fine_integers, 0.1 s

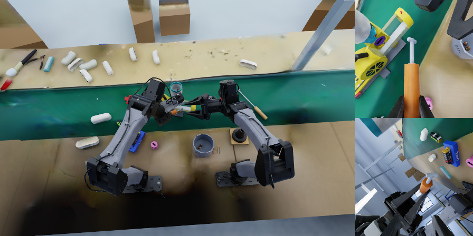R 262 -14 237, 13 96 -26, -60 -13 -79, 41. L 252 80 212, 32 -34 -88, -88 -45 -14, 17. Camera -193 49 982, 48 -1 -88, -6 -100 -2
26206,-1380,23742,-17198,6820,3350,4103,25155,7992,21159,24795,-15734,7027,1736

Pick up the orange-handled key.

27336,1387,22697,-16951,6897,3092,3976,25158,7996,21159,24797,-15732,7028,0
